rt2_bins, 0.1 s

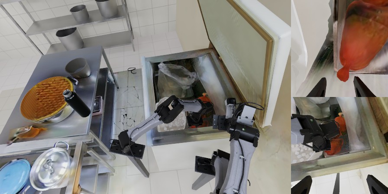R 193 -253 529, 63 8 -77, 12 -99 0, 92. L 292 -131 202, -11 5 -99, 28 -96 -8, 47. Camera -220 -49 1243, 55 25 -80, 24 -96 -14

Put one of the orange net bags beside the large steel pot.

0 128 128 128 128 128 128 0 126 127 121 128 128 128 129
